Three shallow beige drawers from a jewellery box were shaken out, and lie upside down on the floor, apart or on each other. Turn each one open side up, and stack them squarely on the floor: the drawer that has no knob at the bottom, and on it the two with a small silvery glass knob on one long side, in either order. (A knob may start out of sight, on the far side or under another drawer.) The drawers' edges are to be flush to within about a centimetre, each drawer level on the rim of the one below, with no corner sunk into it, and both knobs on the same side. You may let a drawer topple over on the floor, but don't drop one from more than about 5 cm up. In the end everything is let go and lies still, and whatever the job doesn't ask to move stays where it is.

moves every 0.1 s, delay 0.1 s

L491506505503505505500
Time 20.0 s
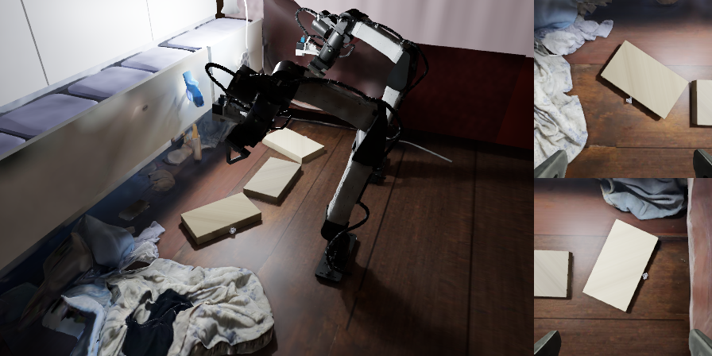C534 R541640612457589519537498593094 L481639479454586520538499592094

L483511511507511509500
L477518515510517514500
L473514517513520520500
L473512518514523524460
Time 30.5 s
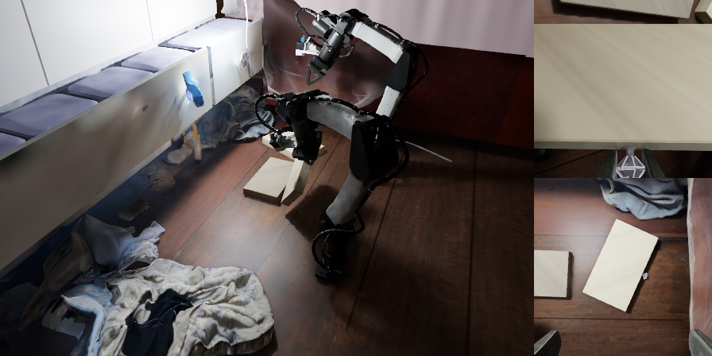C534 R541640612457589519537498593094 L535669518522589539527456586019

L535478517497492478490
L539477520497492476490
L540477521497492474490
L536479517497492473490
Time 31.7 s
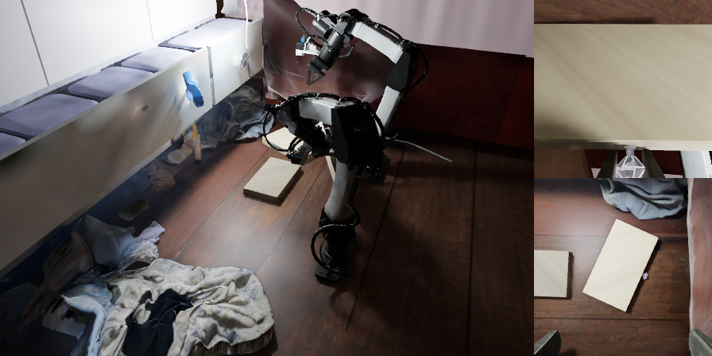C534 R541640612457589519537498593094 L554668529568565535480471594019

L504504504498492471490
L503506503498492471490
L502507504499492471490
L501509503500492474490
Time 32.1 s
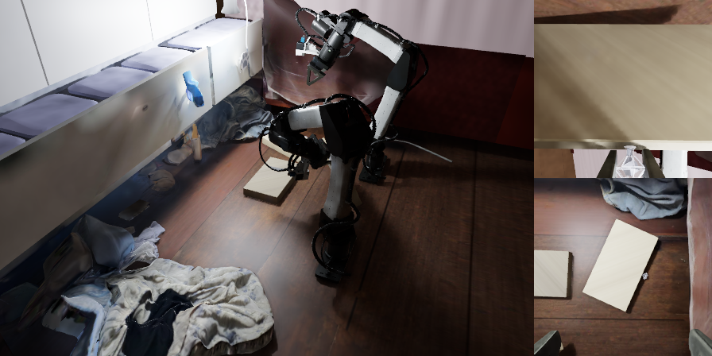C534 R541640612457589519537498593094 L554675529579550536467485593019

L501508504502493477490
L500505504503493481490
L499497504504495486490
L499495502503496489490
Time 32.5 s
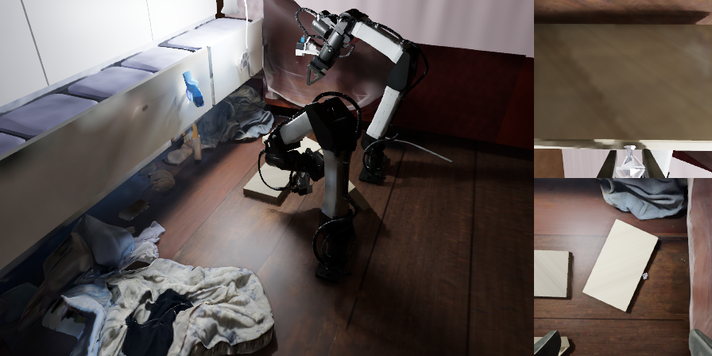C534 R541640612457589519537498593094 L554683529585537539460495592019

L500495501502496491490
L501497499500497492490
L501499498500497493490
L500500498499498494490
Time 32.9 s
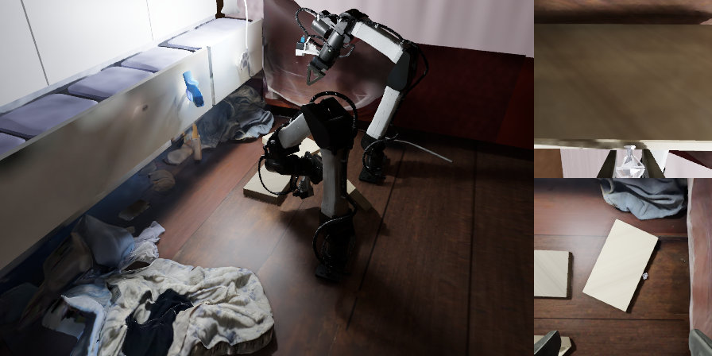C534 R541640612457589519537498593094 L554684529586533540459497591019

L500502498499498495490
L499503497499498496490
L499503497499498497490
L499502498
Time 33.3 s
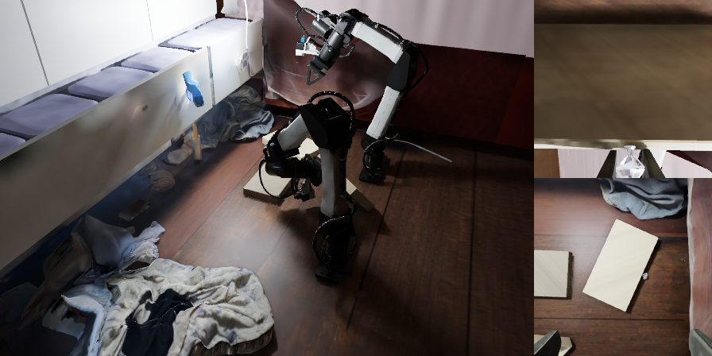C534 R541640612457589519537498593094 L555685529586530540458500591019

L498500498
L498500498500500499531
L498500498500500499532
L498499498500500499526
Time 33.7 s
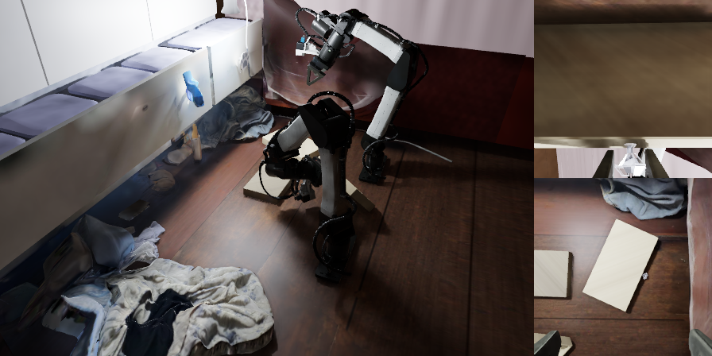C534 R541640612457589519537498593094 L554686529586530541457500591047

L499497498
L499497497
L499497497
L499497497
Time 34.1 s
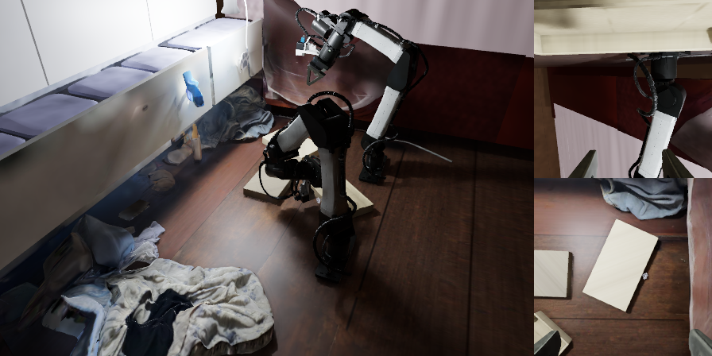C534 R541640612457589519537498593094 L554686529586530541458499591048

L499496497
L499496497
L499496497
L499497497
L499496497
L499496497498499497500
L499496497498499497500
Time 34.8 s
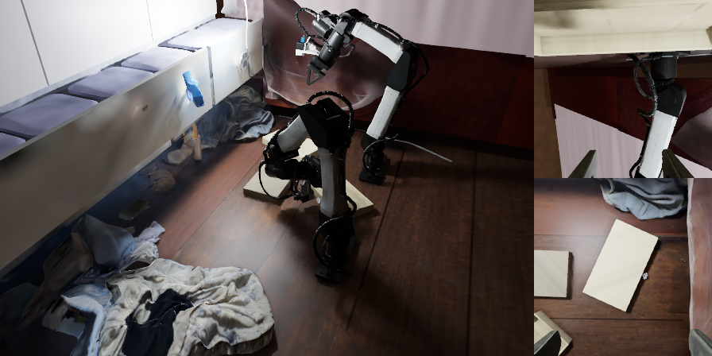C534 R541640612457589519537498593094 L554686529586530541458498591048

L500496497497499497500
L500496497497499497500
L500496497497499497500
L500496497497499497500
L500496497497499497500
L500496497497499497500
R490507491494500500500 L492497490495500503500
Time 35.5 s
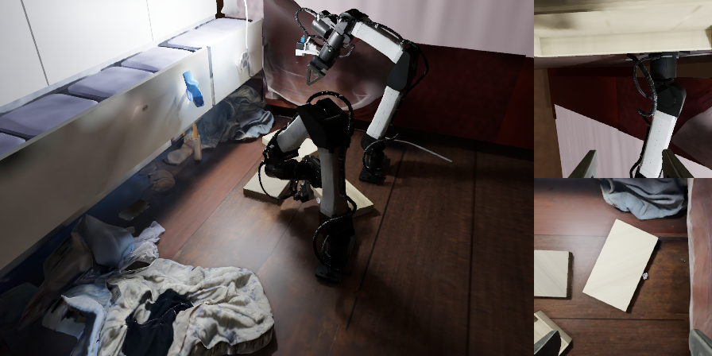C534 R541640612457589519537498593094 L554687529586530541458498591048

R480514482487500501500 L484499483493502510500
R477517480485500501500 L482500482493503513500
R474525478482500500500 L475499484497504516500
R473528478481501500500 L470498485499505517500
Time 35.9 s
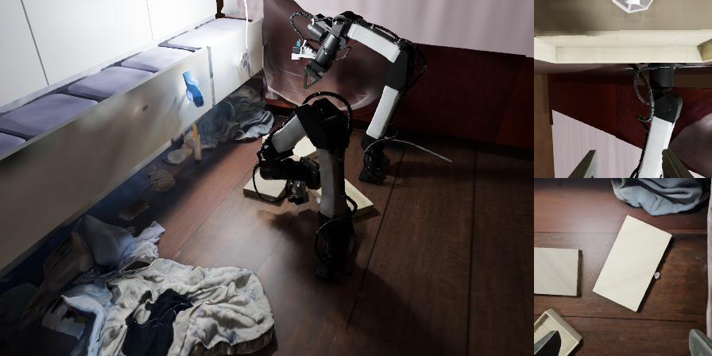C534 R537644608459590511537505593094 L549688526584538539457501590048

R472529477480501500500 L467497486501504518500
R473533478480501499460 L463500487502504518460
R474534479481502499460 L462504488502504518460
R475537479481502498460 L458505490502504519469
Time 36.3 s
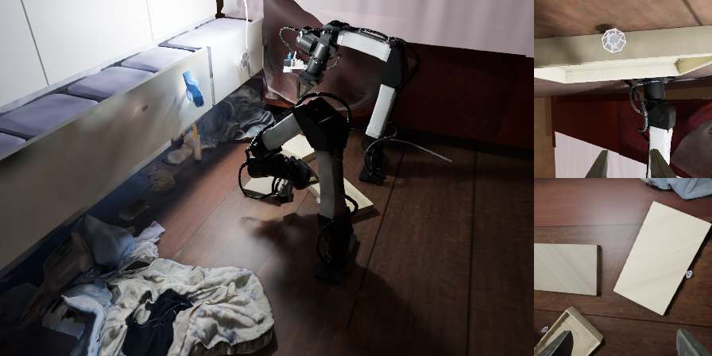C534 R531654603463593496537519591066 L538688523577551540458493590020

R481525484485502500460 L470505492501504514490
R482526485485502499460 L470508493499504513500
R483529484485502499474 L467511494499503513500
R482538481483502497491 L458513495500502515500
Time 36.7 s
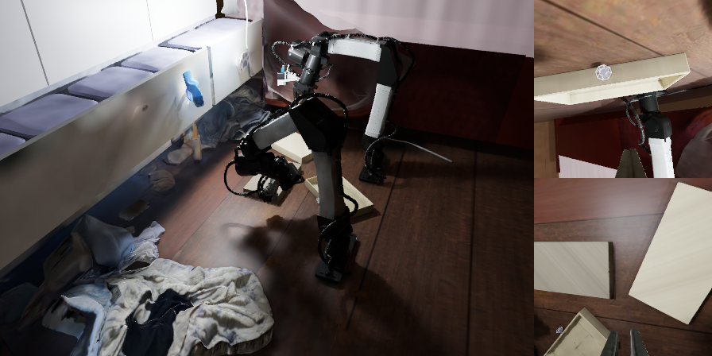C534 R526664599466593485540529587005 L527690521569560540460485591000

R485532483485501497500 L465510496501502513500
R485531484485502496500 L464513499501502515500
R485531484484503496500 L460515502502502517500
R487539481483503494500 L451518504503501519500
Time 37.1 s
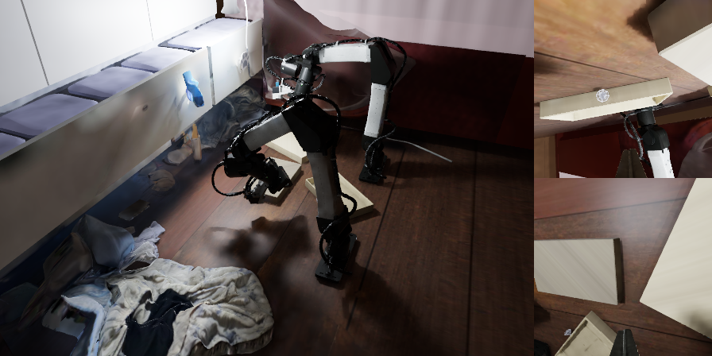C534 R523675596470592474543537583000 L517693520563567540461482590000

R490533483484502495500 L457515504503501517500
R490533483484503495500 L457517506503501518500
R489533483484503495500 L457518508502501519500
R489540481482504492500 L451521510502501520500
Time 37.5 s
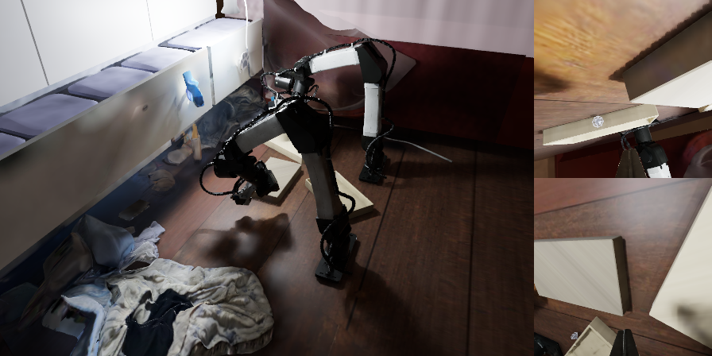C534 R520687593475590464547543577000 L507698520554574541463477590000

R492532483485503493500 L458517509502500518500
R494529483485503493500 L461516510502500517500
R495525484486503493500 L466515511502500516500
R497526484486503492500 L467516512502500515500
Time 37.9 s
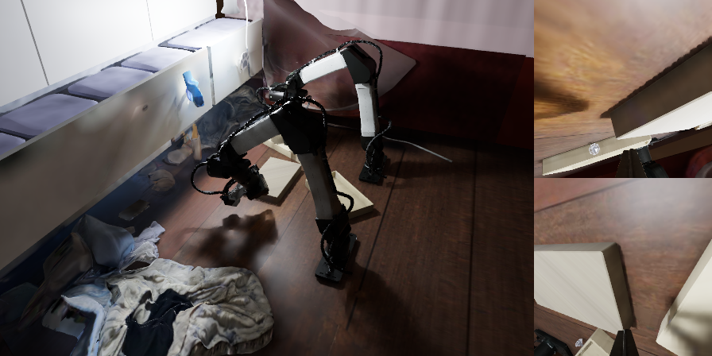C534 R517698590480587455552548571000 L498703521544579542466472590000

R499525485487503491500 L469514512502499514500
R499518486489503493500 L472511511502499513500
R501514487491502494500 L477508511502499509500
R502511487492502495500 L482507510501499506500
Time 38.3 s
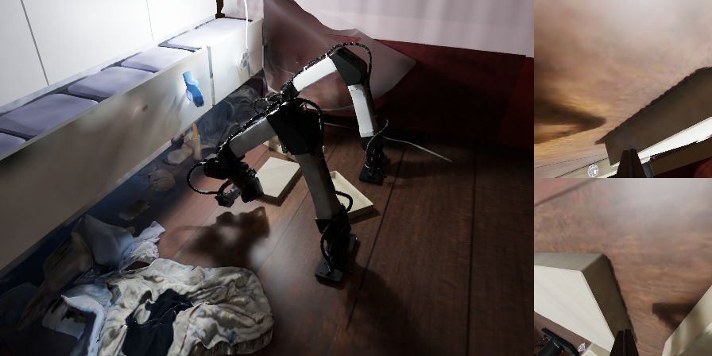C534 R516705589485585450557549566000 L493707523538582542469468590000

R504510488493501495500 L485506509501499505500
R505511488493501494500 L487505509501499504500
R507512487493501493500 L488504510501499504500
R507512487493501493500 L488504510501499503500
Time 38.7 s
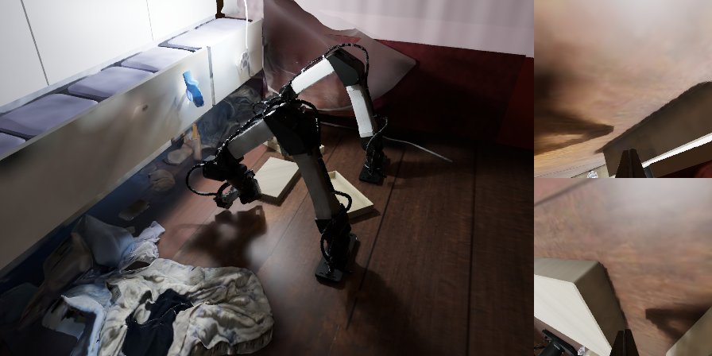C534 R516708588486585449557549566000 L492709523539582542469469590000

R508510488494501493500 L489503510501499503500
R507507489494501494500 L489501510501499504500
R507505489494501495500 L490500509501499504500
R507505490494501495500 L489499509501499504500
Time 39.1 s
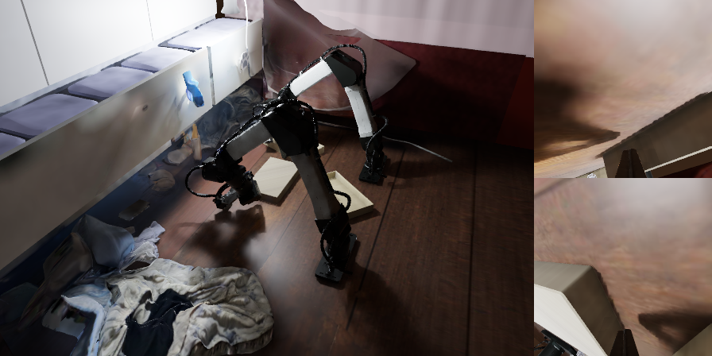C534 R516710588487585448558549565000 L492710523539582542468470590000

R507504490494501495500 L489499508502499504500
R507504490494501495500 L489500508501499504500
R507504490494501495500 L491500507501499504500
R507504490494501495500 L491500508501499504500
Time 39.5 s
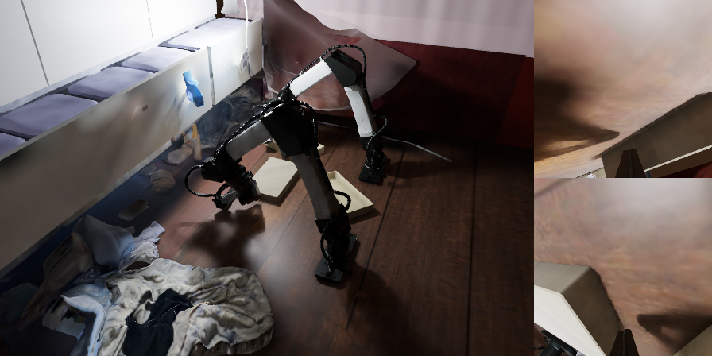C534 R516710588487585448558549565000 L491710524539582542468469590000

R507504490494501495500 L490500507501499504500
R507504490494501495500 L490500507501499504500
R507503490495501495500 L490500507501499504500
R506500492496501496500 L491500508501499504500
R505498494497500497500 L491500508501499504500
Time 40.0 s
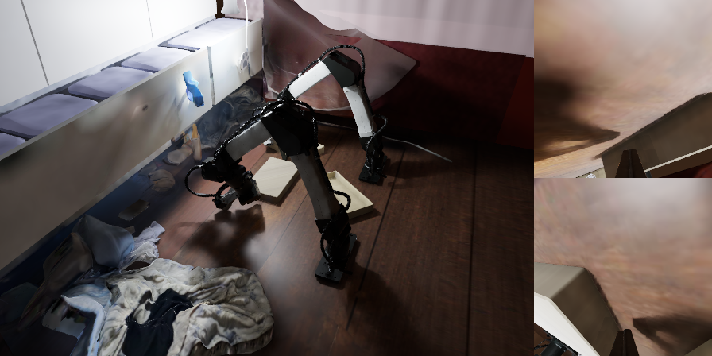C534 R516712586489584446560549564000 L491710524539582542468469590000

R505498496497500498500 L491500507501499504500
R505498497498500498500 L492500506501500504500
R505498497498500498500 L493500506501500504500
R505498497498500497500 L493500506501500503500
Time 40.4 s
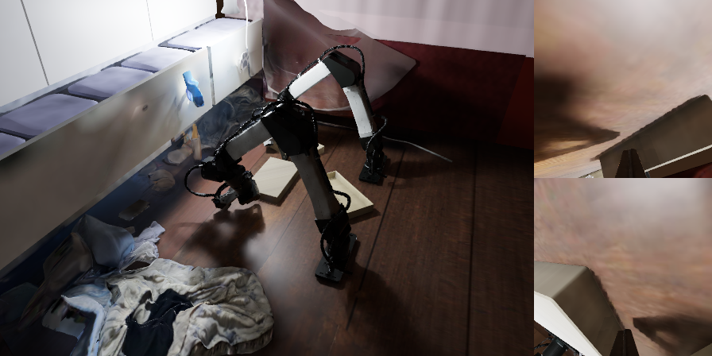C534 R516711586489583446560549563000 L491710524538582542468469589000

R505498497498500497500 L493500506501500503500
R505498497498500498500 L493500506501500503500
R505498497 L494499505501500503500
R505498497 L494499505501500503500
R505498497 L495500504501500503500
R505498497 L495500504
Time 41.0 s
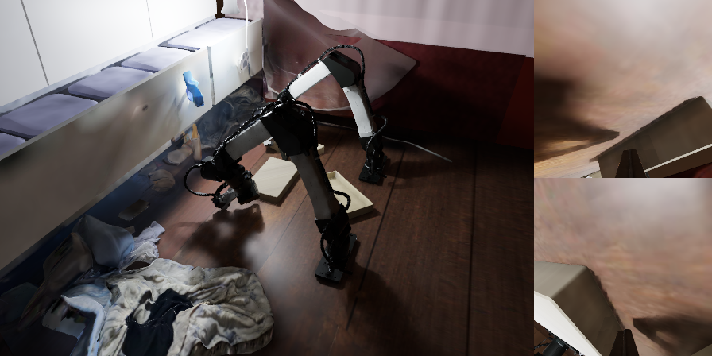C534 R516711586489583445560550563000 L490710524538582542468468589000

R505498498 L496500504
R504498498 L496500504
R502498499 L496500504
L496500504
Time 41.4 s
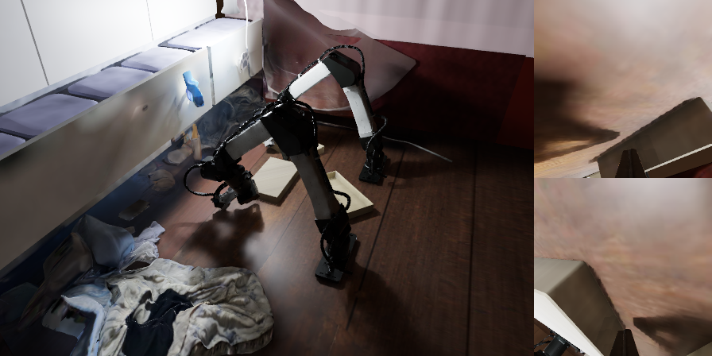C534 R517711585490582444561549562000 L490710525537582543468468589000

L496500503
L496500504
L496500504
L496500504
L496500504
L496500503
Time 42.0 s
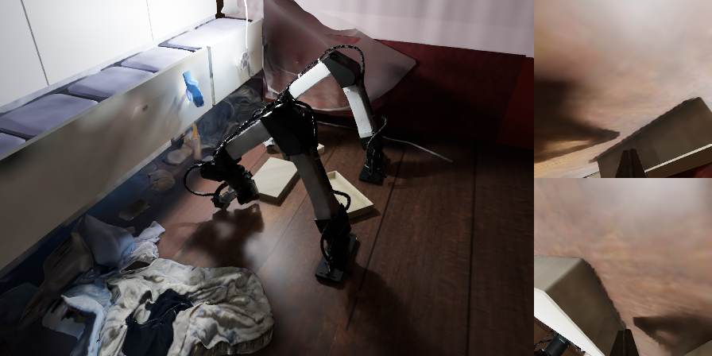C534 R518711585491582444561549562000 L490710525537582543468468589000

L497500503
L498500502
L499500502
hold
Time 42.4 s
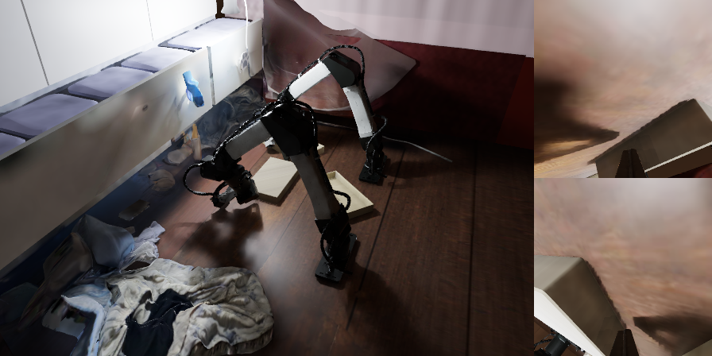C534 R518711585491582444561549562000 L489710525536583543469467589000

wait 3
R497499497 L501501505
R495499493 L503502509
R494500489 L504502512
R492500488 L504501511
R492500490 L503501509
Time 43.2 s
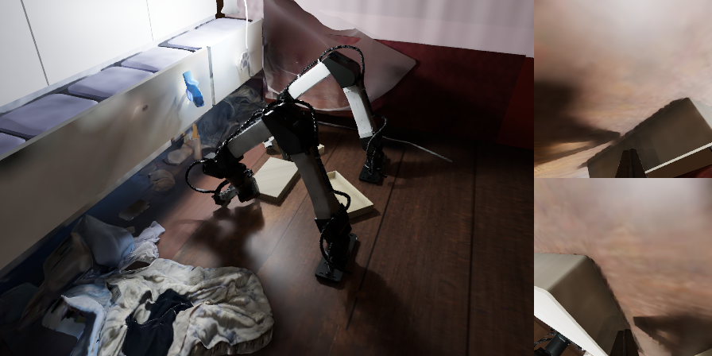C534 R517711582493582443561549563000 L491711529536583543470467589000

R492500494 L501501506
R492499496500502502500 L501500506501499499500
R491498494499501504500 L503498509503500499500
R489497491498500505500 L504497511505501499500
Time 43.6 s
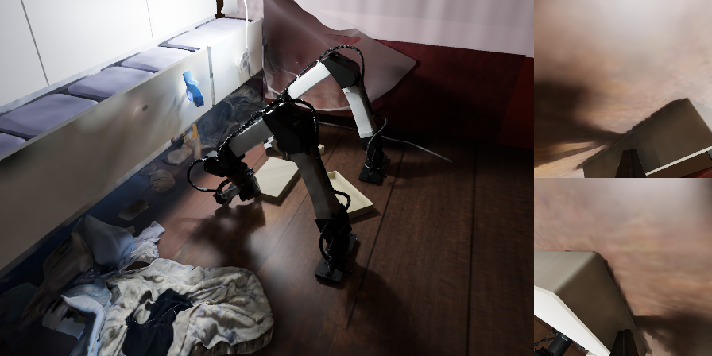C534 R517711581493582443562548562000 L491711529536583542469468589000

R489496491498500505500 L504496512505501499500
R489496491498500505500 L504496512505501499500
R489496491498500505500 L504496512505501499500
R489496491498500505500 L504496512505501499500
R489496491498500505500 L504496512505501499500
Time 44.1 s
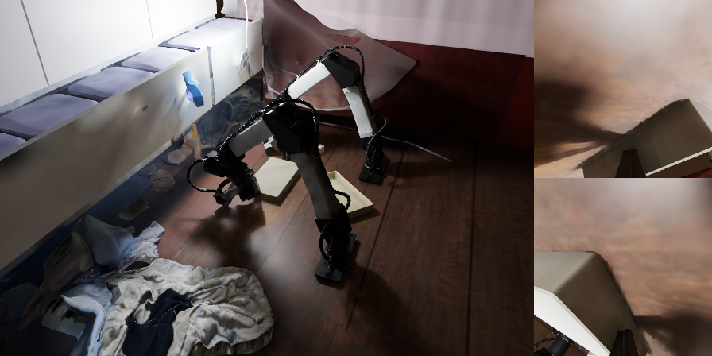C534 R517711581493582443562548562000 L491711529535584542468469589000

R490497492498500505500 L505496512506501499500
R491496493498499505500 L505495513506502498500
R493496494498499504500 L506494514507502497500
R494496494498499504500 L507494514508502497500
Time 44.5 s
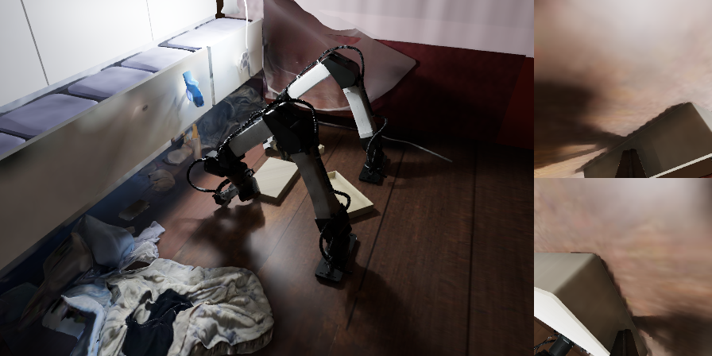C534 R516711580492582444562548562000 L490712528534585540469470590000

R494496494498499504500 L508494514508501497500
R495496494498500504500 L508494514508501497500
R495496494498500503500 L508494514508501497500
R495496494498499504500 L508494514508502496500
R495496494498499504500 L509494514508502496500
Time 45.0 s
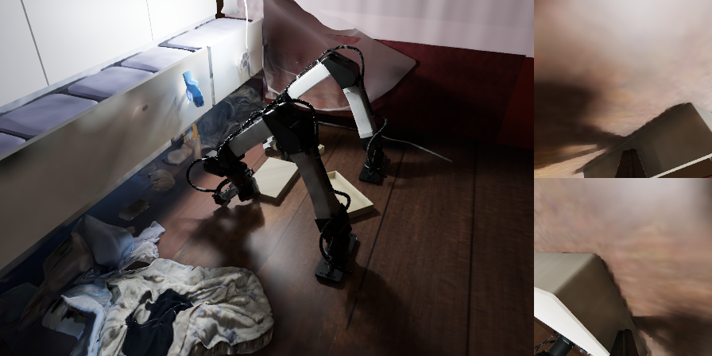C534 R516711580492582444562548562000 L490712528534585540469470590000

R495496494498499504500 L508494514508502497500
R495496494498499504500 L508494514508501496500
R495496494498499504500 L508494514508501496500
R495496494498499504500 L508493514508501497500
R495478493496499503500 L509476513508502495500
R496461492494499502500 L510459512508502493500
R490453493496497509500 L505451513512504499500
R485449494499495516500 L502450514517507505500
R485454493501492522500 L503454512520510510500
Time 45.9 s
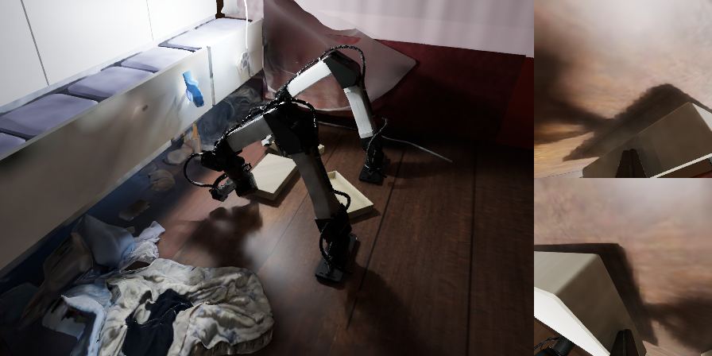C534 R514706581490582444561549562000 L487707529533586540469469590000

R485461493503489525500 L502455513522512515500
R483467494505488527500 L502458514522513518500
R482473495507487529500 L501463515522514520500
R481476495508486529500 L499467516522515522500
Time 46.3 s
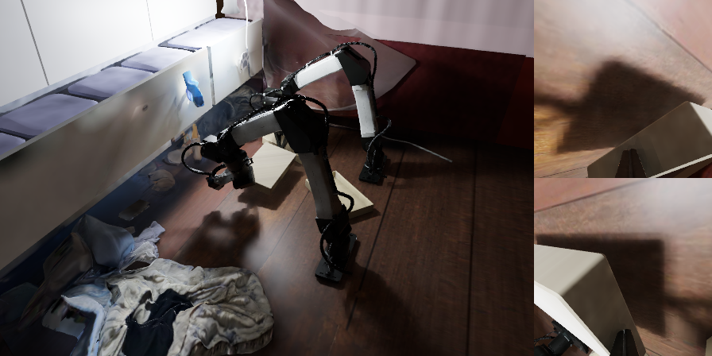C534 R511696581479583448547555568000 L485699529523586546481457589000

R479476496510486530500 L496468517522515524500
R476476497511486531500 L494468518522516525500
R475477499513486531500 L492467519522516526500
R474477500514486532500 L491467520521517527500
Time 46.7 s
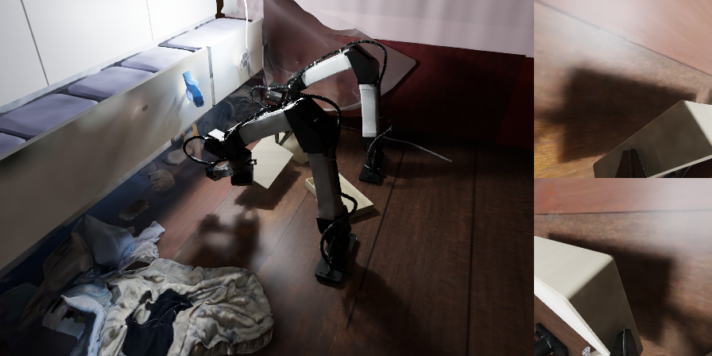C534 R508693580466581452529557577000 L482695529510585552499448585000

R473478501516486532500 L492468521521517528500
R473479501517486532500 L491468521521518529500
R472479501518486532500 L489467522521518530500
R471479501518486532500 L488466522521518531500
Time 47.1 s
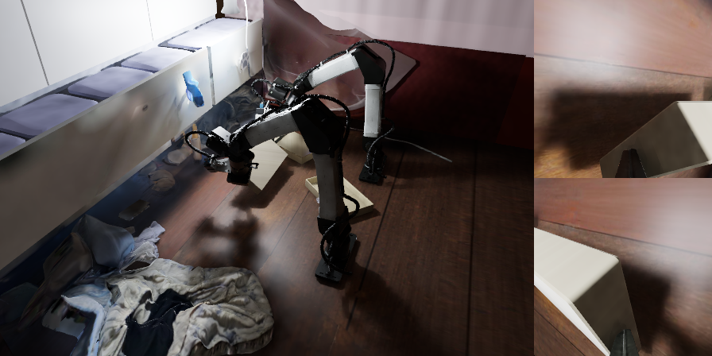C534 R503690581451577458507551586000 L478693529496581558522444580000

R471479502519486532500 L487466523521518533500
R470479502520487532500 L488466523520518533500
R470479502521487533500 L487465524520518534500
R470479502522488533500 L486464524519518535500
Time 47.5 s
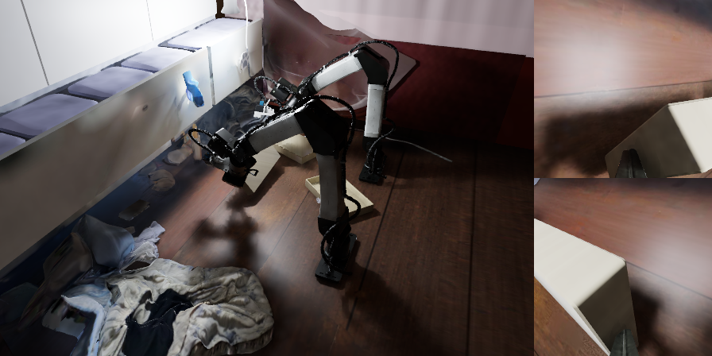C534 R499689582441572463492540591000 L474693530486576563539446574000

R469478502523488533500 L487464524519518537500
R469477503523488534500 L488463524519518537500
R469476503524489534500 L488463524519518538500
R469476503524489534500 L488461524518518539500
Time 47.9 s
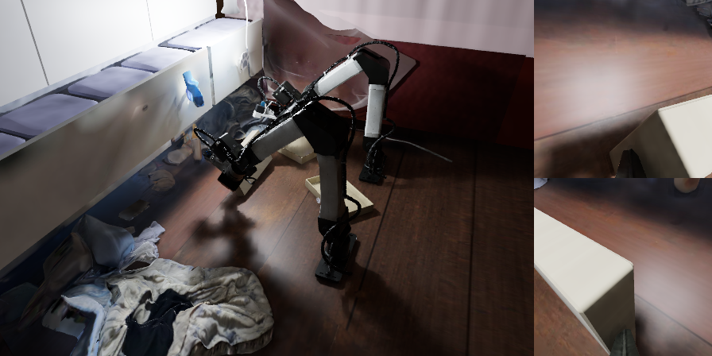C534 R493690582428562468475520595000 L468694531473567569559455567000

R470477503525490533500 L488461524517518540500
R470479503525491533500 L490463523516518539500
R471483503525492532500 L492467523515518539500
R472485502525492532500 L494473522513518538500
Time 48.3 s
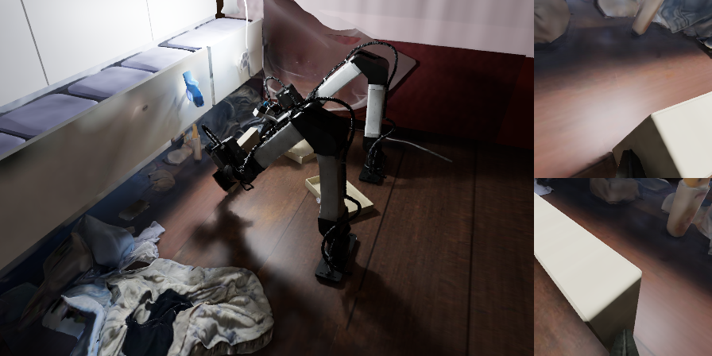C534 R489688583419552472467500594000 L462691532461554575573469561000

R473482502526493532500 L497477521512518538500
R473478503526493533500 L500476521511518538500
R474475503527494534500 L502474520511518538500
R476474503527495534500 L505473520511517539500
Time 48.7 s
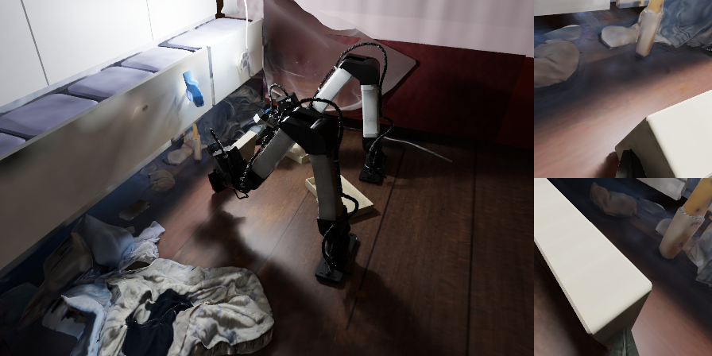C534 R484691584411539475463474589000 L456692533451538578582491556000

R479474502527496534500 L507473519510517539500
R481472502527497534500 L510472518509517539500
R483471501527498535500 L512471518509517540500
R492485498519499523500 L521484515506516526500
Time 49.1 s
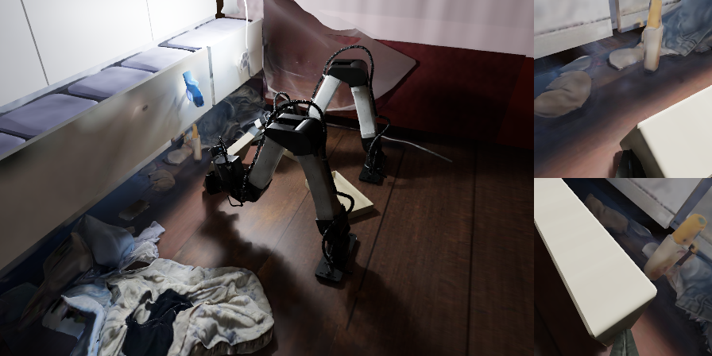C534 R480692585406526476466454582000 L452693534446525580584509554000

R500500496510499511500 L530501511502515512500
R505506494505500503500 L535508509500515503500
R507515493501500498500 L537517509498515497500
R509523492499499494500 L538523509497515492500
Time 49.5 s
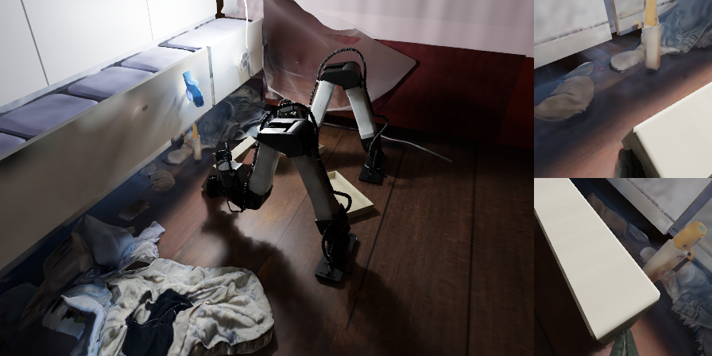C534 R481695584406524477468447579000 L453696533445522581584516552000

R509528491498499492500 L540529508496515489500
R509523500498500493500 L534528501496514490500
R510521507498501494500 L528525497497513491500
R509516511499501496500 L523519495498512494500
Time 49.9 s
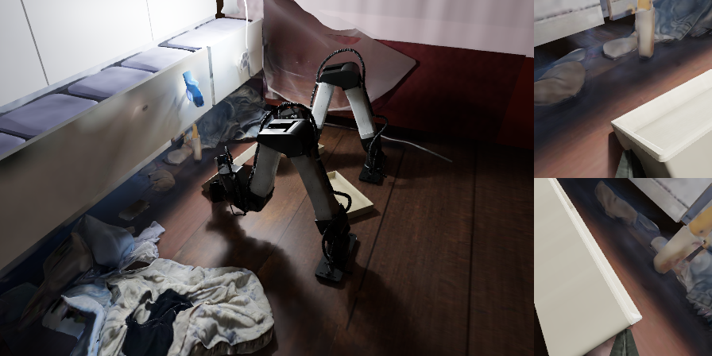C534 R484701583408530475463451579000 L456702531449529581586511550000

R506509517500503498500 L517510494500510497500
R504505522502505500500 L512503493501507500500
R503503523503506501500 L507500493501505502500
R502503526503508501500 L504500491500503503500
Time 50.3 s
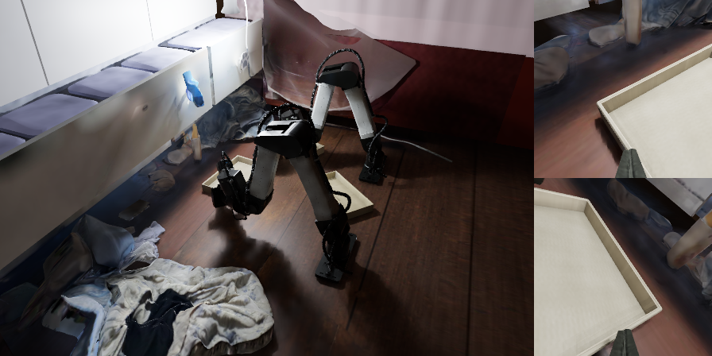C534 R486703582409531471459454579000 L459705531455531584589507545000

R502503529504509501500 L500500488500501503500
R502503531504510501500 L499500487500500503500
R503503530505510501500 L499499488500500503500
R502503527505509501500 L501500491500501503500
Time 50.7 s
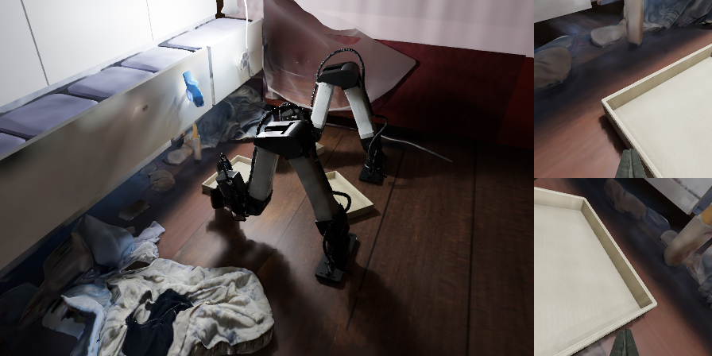C534 R486703584409531472460455580000 L457704529454530584589507546000

R502503524505508501500 L503500493500501503500
R501502523505508501500 L504500495500501503500
R501502523505508501500 L504499495500501503500
R500502523505508501500 L504499495500501503500
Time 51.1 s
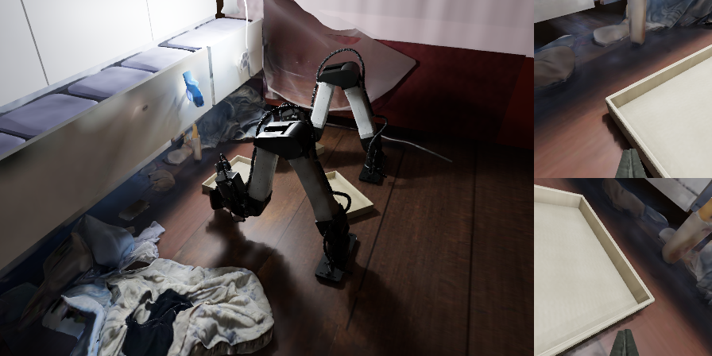C534 R486703585409531472460455580000 L457704528454530584589507546000

R500502523505508501500 L504500495500501503500
R501502523505508501500 L504500495500501503500
R500502523505508501500 L504500495500501503500
R500502523505508501500 L504500495500501503500
R500502522505508501500 L504499495500501503500
R500502522505508501500 L502498496500501504500
R500502523505508501500 L500495497500501504500
R500502523505508501500 L499494499501501504500
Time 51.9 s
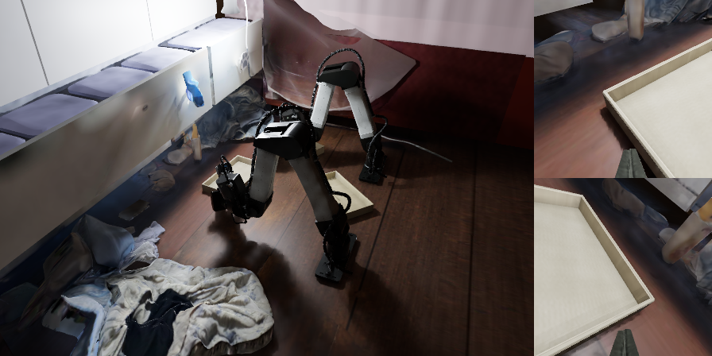C534 R486703585409531472460455580000 L458706527455531583589508545000

R500502522505508501500 L499495499501501503500
R500502522505508501500 L499494499501501503500
R500500500500500500500 L500500500500500500500
hold
R500500504
